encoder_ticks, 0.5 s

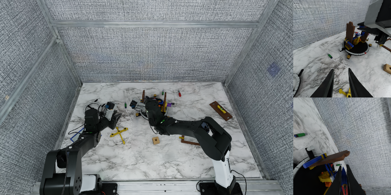R joints 48 118 74 30 35 -55, 450 55 173, 96 21 -20, 27 -41 87, 11. L joints 2 79 30 23 34 16, 367 221 139, 76 -54 -37, -58 -82 0, 34. Camera -119 60 885, 63 0 -78, -1 -100 0
2594,3394,2894,2391,2441,1425,11,2074,2948,2386,2305,2437,2229,34

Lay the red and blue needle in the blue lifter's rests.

2579,3540,2972,2781,2595,1422,0,2074,2948,2386,2305,2437,2229,34
